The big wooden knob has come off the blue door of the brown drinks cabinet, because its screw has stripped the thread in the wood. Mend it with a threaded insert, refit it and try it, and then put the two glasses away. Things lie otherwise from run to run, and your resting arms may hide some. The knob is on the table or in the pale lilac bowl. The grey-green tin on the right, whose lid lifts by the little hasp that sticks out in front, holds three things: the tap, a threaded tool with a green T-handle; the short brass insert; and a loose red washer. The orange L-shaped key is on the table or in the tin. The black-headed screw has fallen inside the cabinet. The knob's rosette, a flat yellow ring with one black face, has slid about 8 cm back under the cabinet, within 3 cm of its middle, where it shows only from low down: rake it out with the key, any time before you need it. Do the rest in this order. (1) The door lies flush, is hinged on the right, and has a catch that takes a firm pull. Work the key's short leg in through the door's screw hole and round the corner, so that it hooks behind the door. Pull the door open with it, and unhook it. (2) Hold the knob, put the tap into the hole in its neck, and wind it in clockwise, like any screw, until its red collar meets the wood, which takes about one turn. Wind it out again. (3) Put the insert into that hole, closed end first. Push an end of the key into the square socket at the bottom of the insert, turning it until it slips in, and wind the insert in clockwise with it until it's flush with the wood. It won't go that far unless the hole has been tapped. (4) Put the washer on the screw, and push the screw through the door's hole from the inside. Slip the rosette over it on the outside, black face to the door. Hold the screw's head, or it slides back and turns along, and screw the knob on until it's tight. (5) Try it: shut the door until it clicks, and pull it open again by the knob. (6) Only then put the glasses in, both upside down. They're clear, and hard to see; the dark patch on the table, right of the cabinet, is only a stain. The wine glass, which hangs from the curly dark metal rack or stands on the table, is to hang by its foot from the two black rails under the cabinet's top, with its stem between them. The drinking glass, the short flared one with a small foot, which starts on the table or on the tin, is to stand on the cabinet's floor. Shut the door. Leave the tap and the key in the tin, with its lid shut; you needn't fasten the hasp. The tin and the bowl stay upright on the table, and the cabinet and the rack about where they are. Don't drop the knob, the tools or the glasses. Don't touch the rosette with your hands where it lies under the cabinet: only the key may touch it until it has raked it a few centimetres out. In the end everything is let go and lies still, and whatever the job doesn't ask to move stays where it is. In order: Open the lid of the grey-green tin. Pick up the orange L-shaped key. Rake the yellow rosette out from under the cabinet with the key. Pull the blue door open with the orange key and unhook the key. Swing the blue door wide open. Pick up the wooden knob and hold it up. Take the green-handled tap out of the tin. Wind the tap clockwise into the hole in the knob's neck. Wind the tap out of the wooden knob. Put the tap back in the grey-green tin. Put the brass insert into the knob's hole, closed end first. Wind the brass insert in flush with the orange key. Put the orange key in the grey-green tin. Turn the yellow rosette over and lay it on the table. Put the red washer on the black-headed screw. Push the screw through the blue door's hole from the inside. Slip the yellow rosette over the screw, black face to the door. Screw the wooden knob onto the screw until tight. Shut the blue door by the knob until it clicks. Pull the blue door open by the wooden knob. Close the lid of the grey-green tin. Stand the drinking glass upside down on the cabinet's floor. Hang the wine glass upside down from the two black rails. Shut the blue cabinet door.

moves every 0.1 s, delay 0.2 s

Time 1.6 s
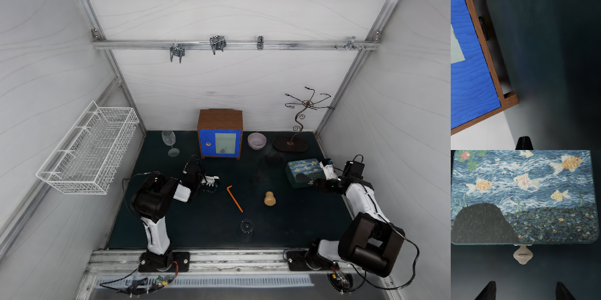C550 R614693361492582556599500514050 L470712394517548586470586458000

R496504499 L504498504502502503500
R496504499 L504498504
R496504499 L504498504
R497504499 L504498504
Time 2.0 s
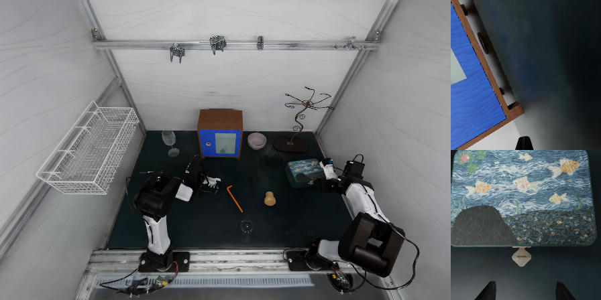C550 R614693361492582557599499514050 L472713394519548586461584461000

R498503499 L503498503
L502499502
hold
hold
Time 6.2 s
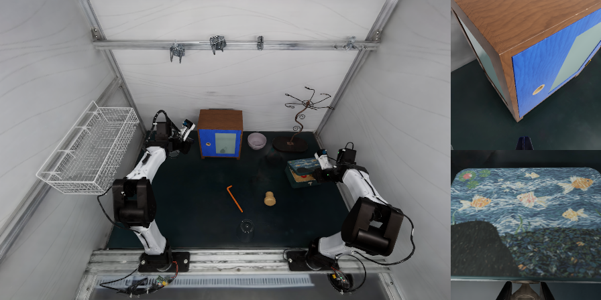C550 R611689372490584553599502516023 L461669407552557563577500436000

R500507493490503498500
R501513487490503498500
R502512485490503498518
R502509485491503498518
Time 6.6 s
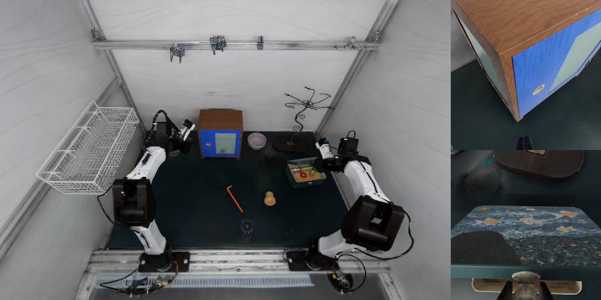C550 R610680379489582557598501518023 L461669407552557563577500436000

R501506486495501498511
R499505487498500498500
R501504480508500500500
R503501474518500501500
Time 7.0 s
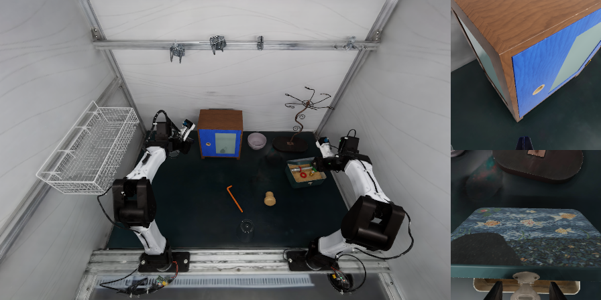C550 R610678380489581557598501518039 L461669407552557563577500436000

R506514477524501501500
R509524490528501501500
R507533508523502501500
R508533519517505501500
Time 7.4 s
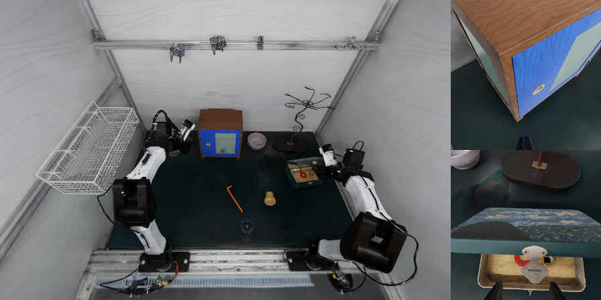C550 R609680374486568572598500520039 L461669407552557563577500436000

R507509530509507501500
R505495532502508501500
R500481534497507501500
R501474535496508499500
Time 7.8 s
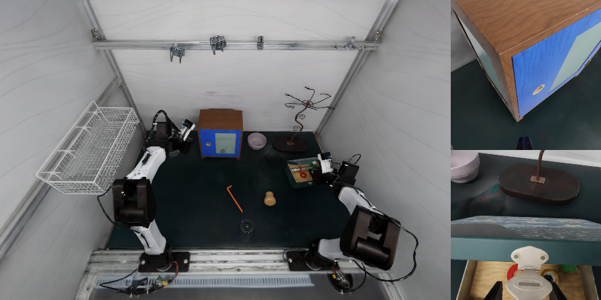C550 R609688379483555582598500520039 L461669407552557563577500436000

R501480538496508499500
R501489542496509499500
R500506541494508500500
R500518539492508500500
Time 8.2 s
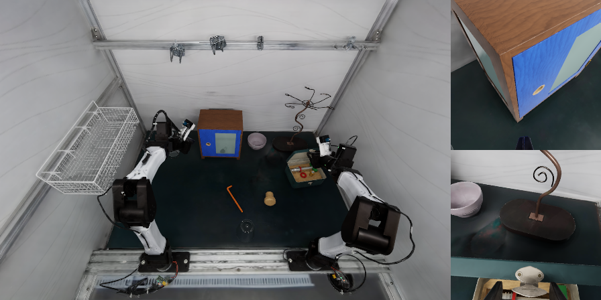C550 R607673395482549585598498521039 L461669407552557563577500436000

R501526527491508500500
R503528517491508500500
R504534507490508500500
R504538503489508500500
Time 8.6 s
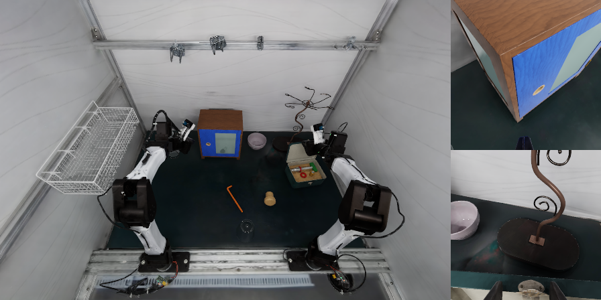C550 R604672410481548586598498522039 L461669407552557563577500436000

R505533500490507499500
R506527498491507499500
R506527496491507499500
R507527496491507499500
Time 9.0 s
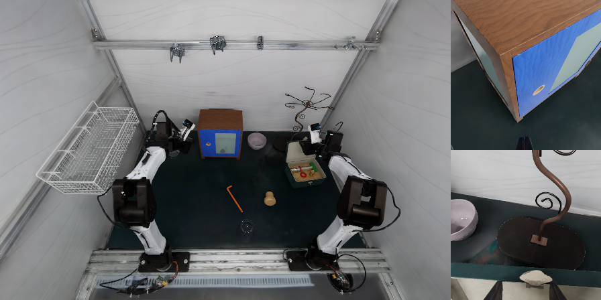C550 R603675412481550584598500522039 L461669407552557563577500436000

R508519485491507499500
R511509474491507499500
R509510473491506499500
R509509474492506499500
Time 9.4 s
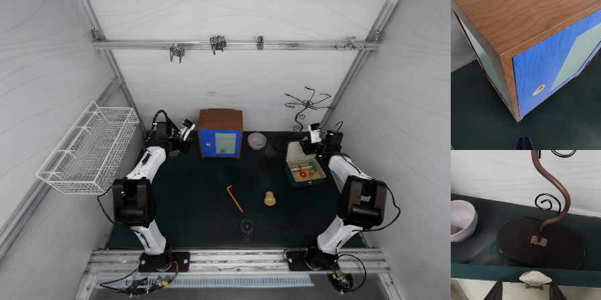C550 R603675412482551584598500521039 L461669407552557563577500436000

R509506481495505498500
R509508485495505498500
R509508486495505498500
R510507487496505498500
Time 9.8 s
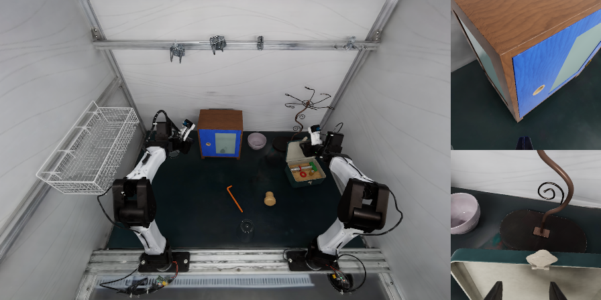C550 R602676408482553583598501521039 L461669407552557563577500436000

R510506487496505498500
R510506488496505498500
R509504490497505498500
R507502494498504498500
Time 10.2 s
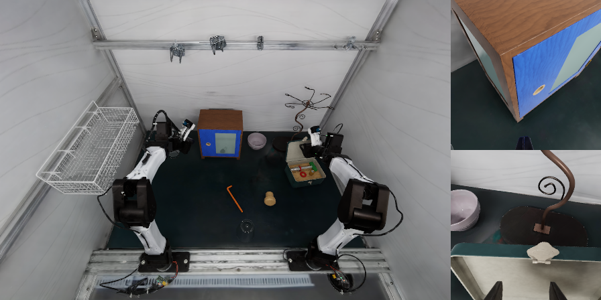C550 R603677407482555582598502520039 L461669407552557563577500436000

R504502497
R502502499
hold
hold
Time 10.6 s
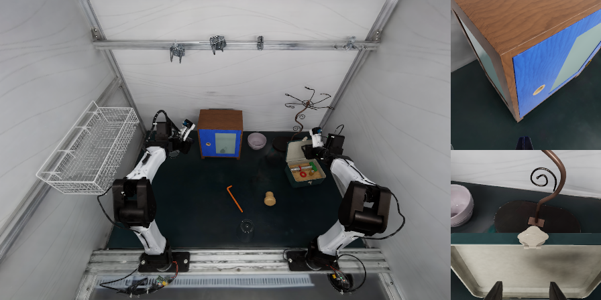C550 R605677405486557581599500516039 L461669407552557563577500436000

hold
hold
R489504482496498503495
R479508464492497506495
R463515450489496507492
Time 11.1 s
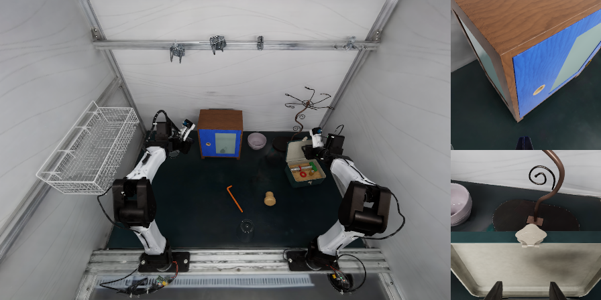C550 R605678404487558581599500516039 L461669407552557563577500436000

R450518448488495508495
R437524451487494507500
R434528453485494506500
R436527456485495504500
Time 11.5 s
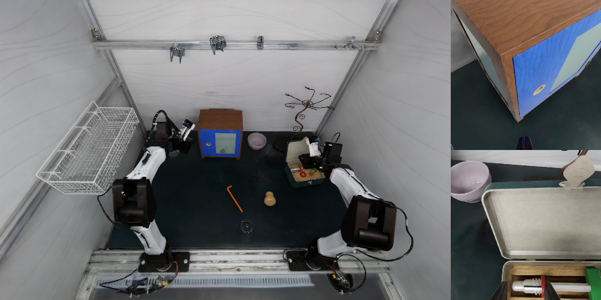C550 R594682390481564575598507519031 L461669407552557563577500436000

R438525457485496503500
R437522461485497500500
R435521464485497498500
R434518464485498495500
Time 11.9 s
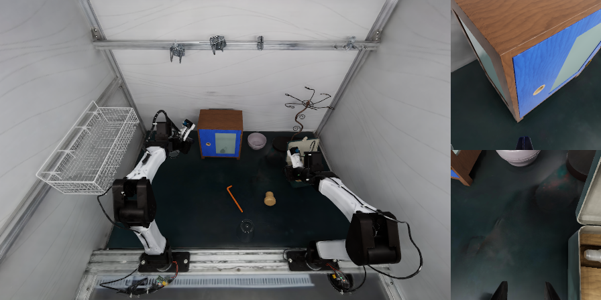C550 R572689375472573563595513527031 L461669407552557563577500436000

R436517462486498493500
R436515463487498490500
R436513464488498488500
R431514466492496487500
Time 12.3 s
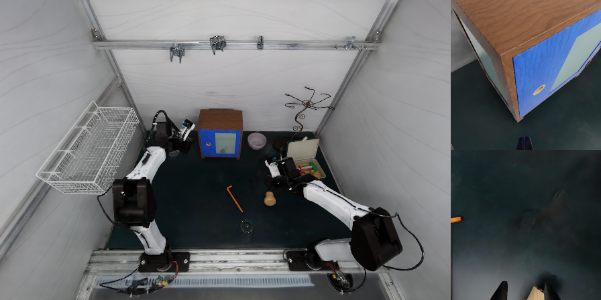C550 R547694362469582549592514536031 L461669407552557563577500436000

R427515466495493486500
R444528471496493487500
R462539477497495489500
R489536487497499492500
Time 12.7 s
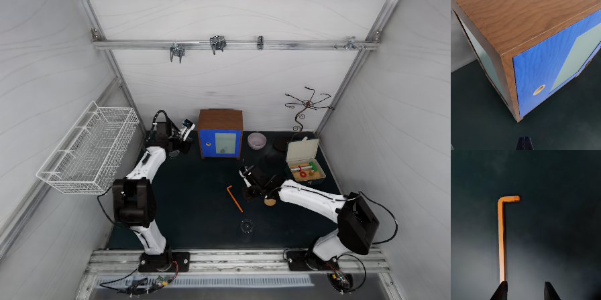C550 R521698350473588538588506548031 L461669407552557563577500436000

R500526495499501494500
R502514499500502497500
R500509500
R499507500
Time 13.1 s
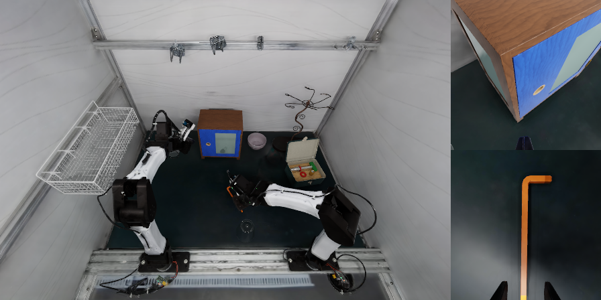C550 R516706345478592534586502551031 L461669407552557563577500436000

R499508499
R500508499
R500508499
R500508498
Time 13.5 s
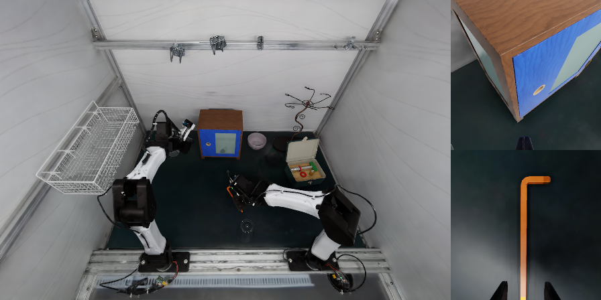C550 R516706345478591535587502550031 L461669407552557563577500436000

R500506498
R500503499
hold
hold
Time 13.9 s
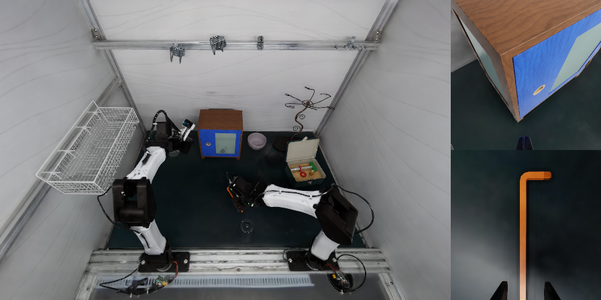C550 R516708345480592534587500550031 L461669407552557563577500436000

hold
R497509501
R495518502501500501500
R496522500
R497521499
R496513500
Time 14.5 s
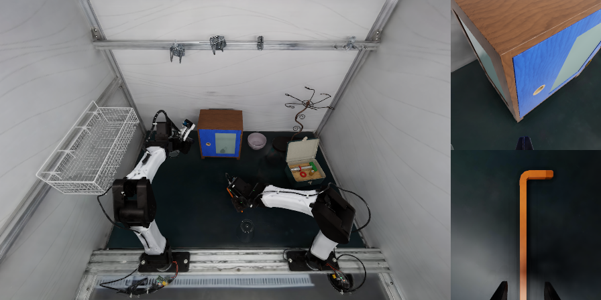C550 R516712345481592534587500550031 L461669407552557563577500436000

R494509502
R496507502501500501500
R498507501
R499505500
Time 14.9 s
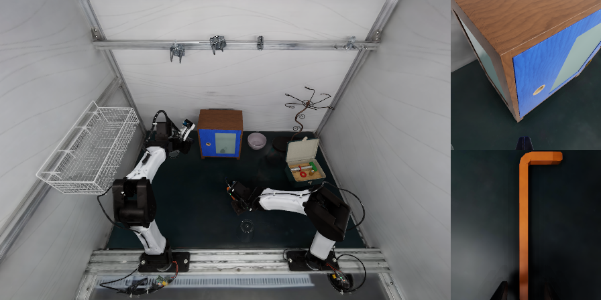C550 R516717345480592535587500550031 L461669407552557563577500436000

R500503500
R500503499
R501503498
R501503498
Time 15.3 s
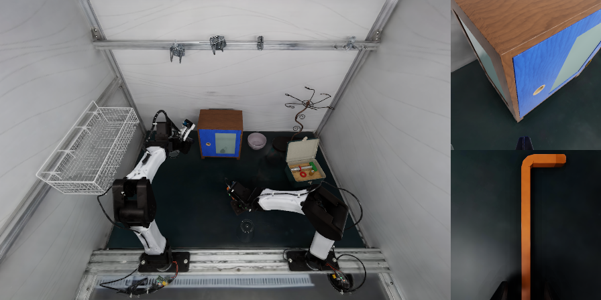C550 R515718345480591535587500549031 L461669407552557563577500436000

R502503498
R502503498
R502503498
R502503498499499499469
R502503498499499499469
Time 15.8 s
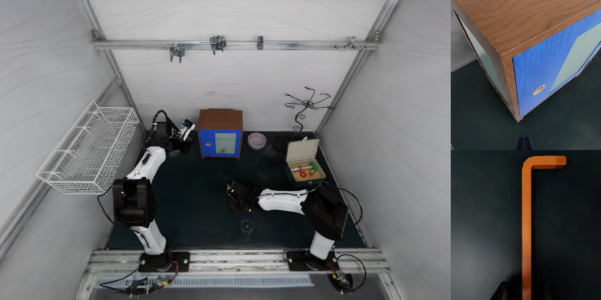C550 R515718345479591536587500549031 L461669407552557563577500436000

R503503498498500498488
R503503498498500498495
R503502498498500498495
R503502498498499499495
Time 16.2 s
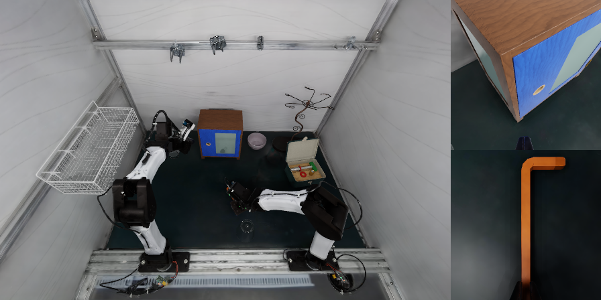C550 R515718345479591536587500549006 L461669407552557563577500436000

R505487497497500497495
R507471496496501495494
R499455504497507496494
R490443514499513498494
R470445532502520502494
R459458544503525503494
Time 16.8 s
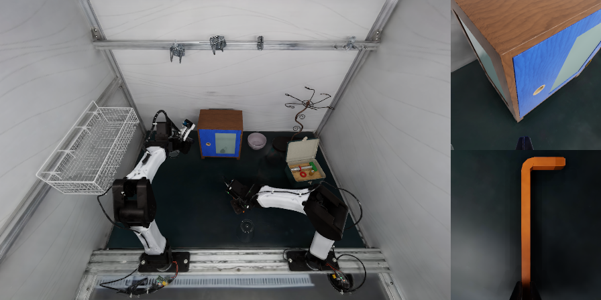C550 R516713345486594532588497548006 L461669407552557563577500436000

R457481546502527501494
R460493544502527501494
R466511539503526501494
R468523536505524502494
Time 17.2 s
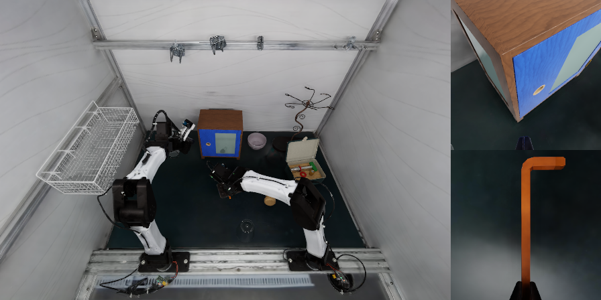C550 R500703358491593535596498528006 L461669407552557563577500436000

R478525526505517503494
R483519519506511505494
R489503512507506506494
R489496510506504506494
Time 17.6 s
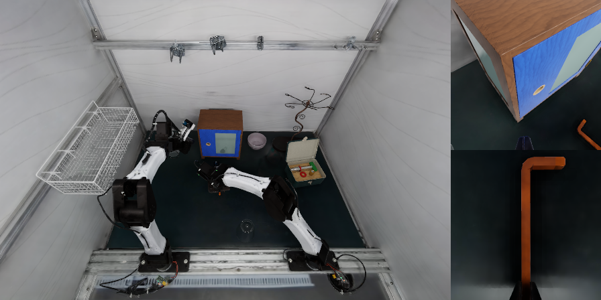C550 R492716367501594535599496509007 L461669407552557563577500436000

R492498508505503505494
R493500507505502504494
R494502506504501503494
R496503504503501502494
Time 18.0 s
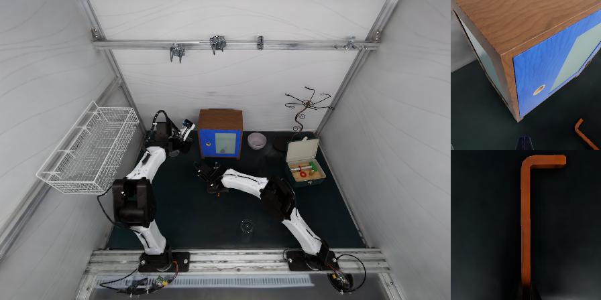C550 R491718368500593537600498506007 L461669407552557563577500436000

R496502502
R496502502
R497501501
R497501501
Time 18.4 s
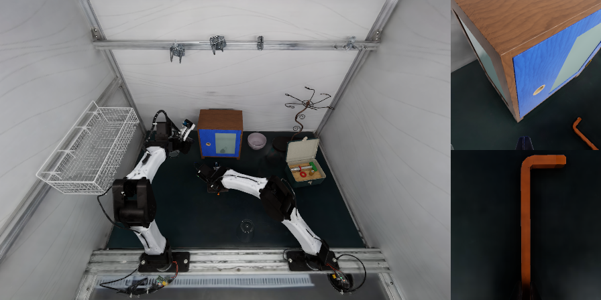C550 R491718369499592539600498506007 L461669407552557563577500436000

R497501501
R497501501
R497501501
R497501501
R497501501
R498501500
hold
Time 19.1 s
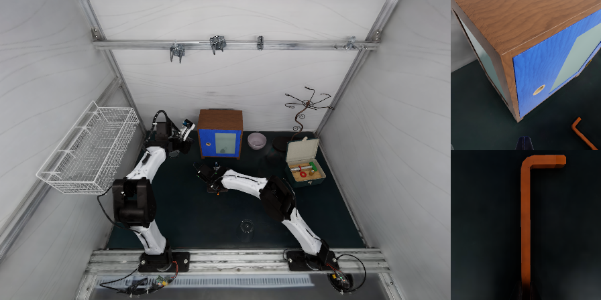C550 R490718370499592540600499505007 L461669407552557563577500436000

hold
hold
R499501499499500500524
R499501500499500500524
R498494504503501502519
